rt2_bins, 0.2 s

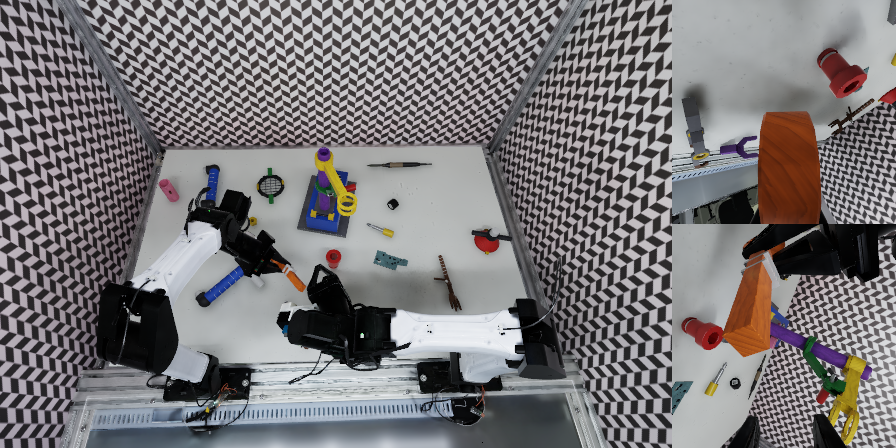R 185 23 230, 88 20 -44, 35 37 86, 35. L 247 121 138, -11 -68 -73, 70 -57 43, 16. Camera -92 19 943, 49 -3 -87, -3 -100 2

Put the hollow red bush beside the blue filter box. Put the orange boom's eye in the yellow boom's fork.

0 123 142 118 113 121 144 163 128 128 128 128 128 128 255
